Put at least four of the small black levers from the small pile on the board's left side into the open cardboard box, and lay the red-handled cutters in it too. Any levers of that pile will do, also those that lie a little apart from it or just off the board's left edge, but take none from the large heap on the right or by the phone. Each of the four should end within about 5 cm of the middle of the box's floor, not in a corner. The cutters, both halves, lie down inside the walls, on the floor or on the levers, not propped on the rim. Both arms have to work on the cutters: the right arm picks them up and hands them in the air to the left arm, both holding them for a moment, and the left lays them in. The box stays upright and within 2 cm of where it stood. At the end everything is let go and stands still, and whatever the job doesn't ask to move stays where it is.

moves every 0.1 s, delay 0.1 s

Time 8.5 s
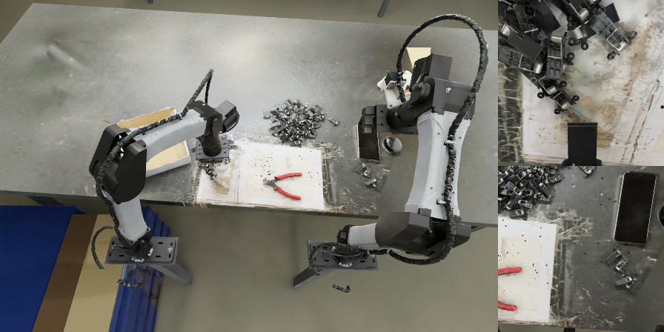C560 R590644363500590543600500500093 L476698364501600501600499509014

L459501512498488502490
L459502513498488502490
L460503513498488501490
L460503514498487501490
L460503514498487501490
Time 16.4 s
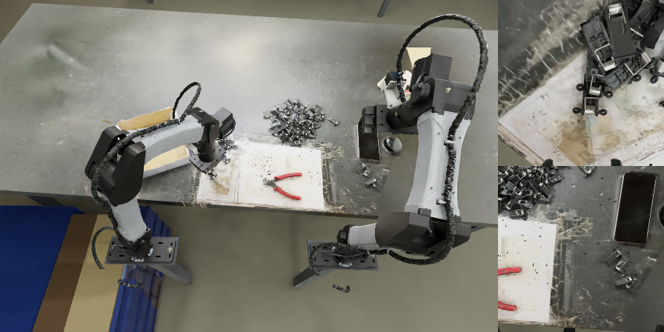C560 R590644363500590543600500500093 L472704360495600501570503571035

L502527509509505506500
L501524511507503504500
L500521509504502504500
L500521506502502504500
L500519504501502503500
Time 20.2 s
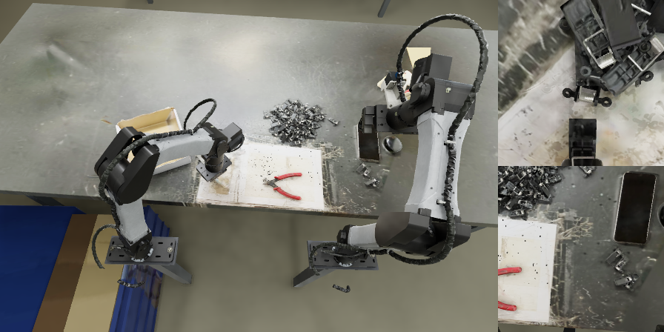C560 R590644363500590543600500500093 L475711359492600505574503567014

L502482497494501493490
L505486496497501495490
L505487498499500495490
L505487500500500495490
L505487502501500495490
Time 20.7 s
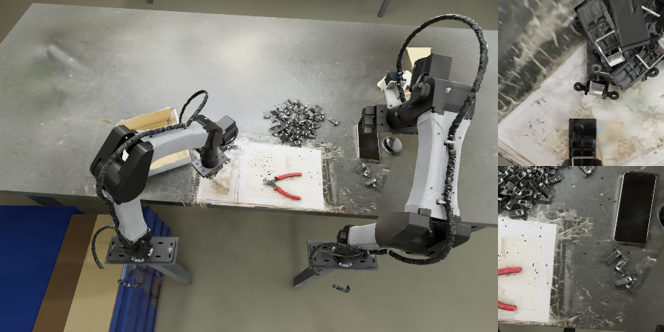C560 R590644363500590543600500500093 L474709358495600498575505566014

L504488503501500496490
L503491503501499497490
L501495502
hold
hold
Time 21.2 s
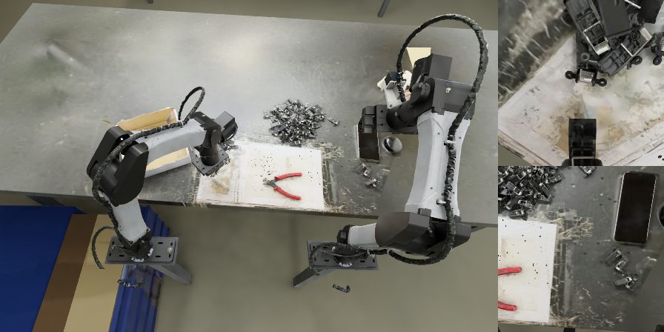C560 R590644363500590543600500500093 L475705358499600498575502566014

hold
hold
L490493505501496500490
L480485510501493500490
L470481515501489500490
L466480517500487500490
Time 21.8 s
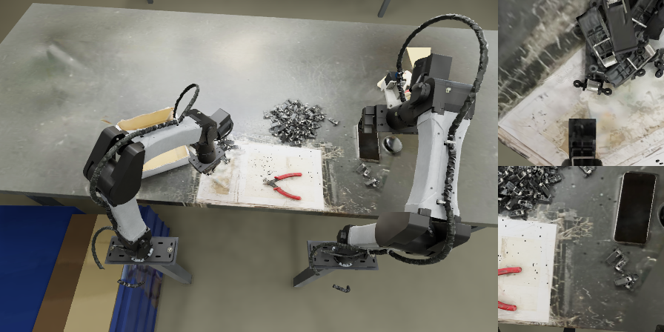C560 R590644363500590543600500500093 L471703360500600498571501570014

L464486516500486501490
L463492515499486501490
L463496514499486501490
L463498516499486501490
L464499517499486501490
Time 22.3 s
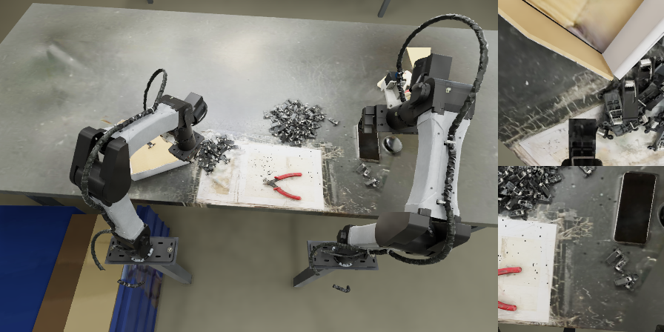C560 R590644363500590543600500500093 L456698368500600499554501584014

L465499518500486501490
L464501518499485501490
L464504518499485501490
L463507518498485501490
L464510518497485501490
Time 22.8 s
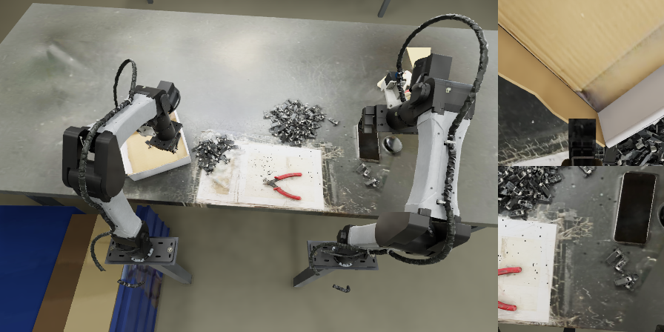C560 R590644363500590543600500500093 L440695376501600502534498594014

L465513517496485501490
L465514517497485501490
L467519516497487501490
L469524516497488500490
L476533514497491500490
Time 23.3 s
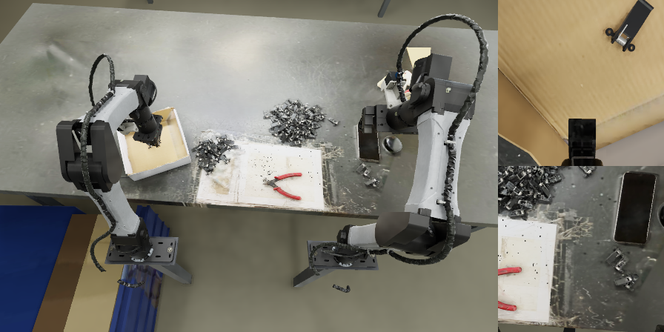C560 R590644363500590543600500500093 L425697383501600500515499599014

L482540513498494500490
L489544511
L491548508
L494544504
L497538503
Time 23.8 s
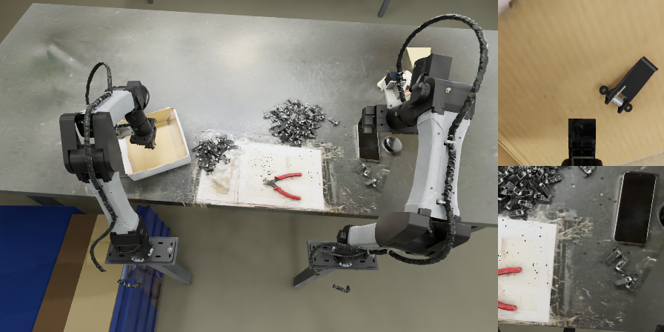C560 R590644363500590543600500500093 L418709387501600499507501600014

L499527502499501500522
L501520500499501500522
L501517498498501500517
L501516496497501500500
L501516495497501500500
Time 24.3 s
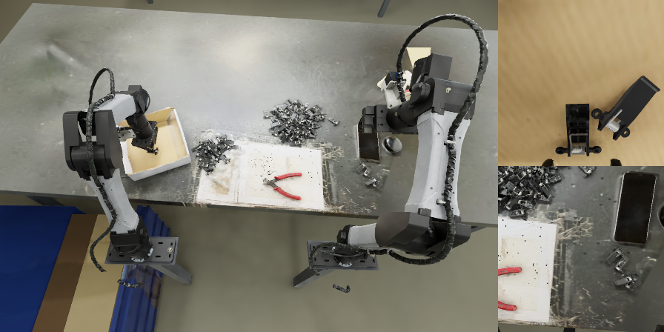C560 R590644363500590543600500500093 L417713388501600501507499600035

L501516494497501500500
L501501494497501500500
L502483497
L505466497
L509455498
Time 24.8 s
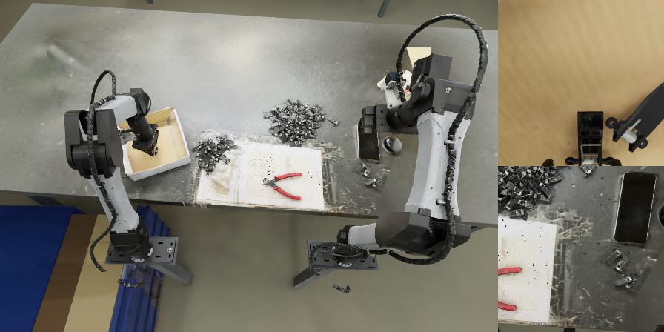C560 R590644363500590543600500500093 L418715387501600498507502600035

L513449495
L515447492
L513459492
L508473493
L504484494
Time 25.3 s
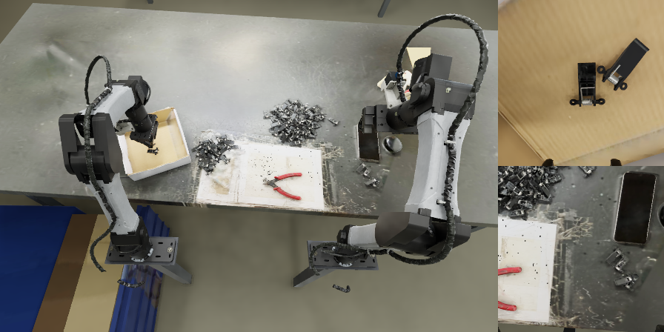C560 R590644363500590543600500500093 L421702386501600498509501600035

L503487497
L503487499
L502488501
L502490502
L501494502
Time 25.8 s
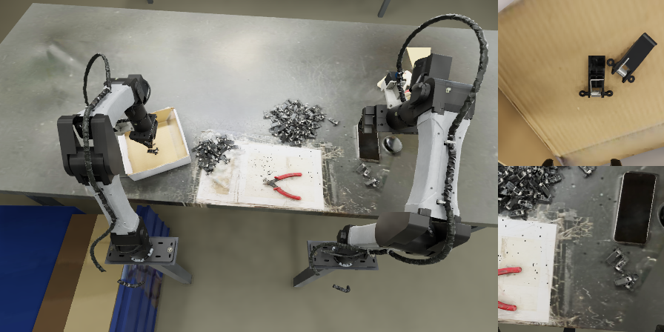C560 R590644363500590543600500500093 L421699385501600498508502600035

hold
hold
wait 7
L507501502500503500500
L525501506500510500500
L552501510500519500500
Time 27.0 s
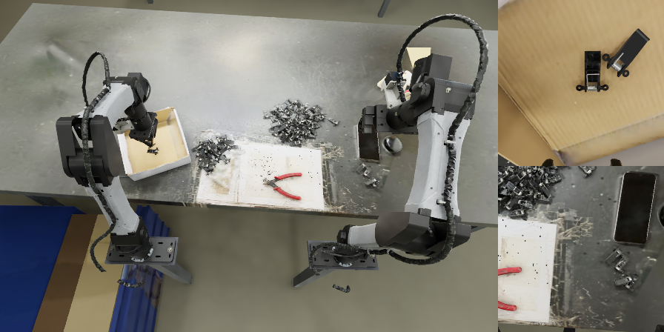C560 R590644363500590543600500500093 L423697385501600499509501600035

L579503509499528501500
L598508501497535501500
L606511489496538502500
L603511478496538502500
L592510471497535502500
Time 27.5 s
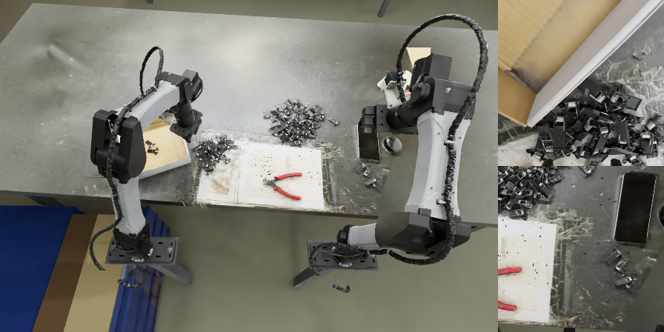C560 R590644363500590543600500500093 L461696387502600502549498587035

L573510469497528503500
L545510476497519503500
L517509488497510503500
L498509498497503503500
L493509501497501503500
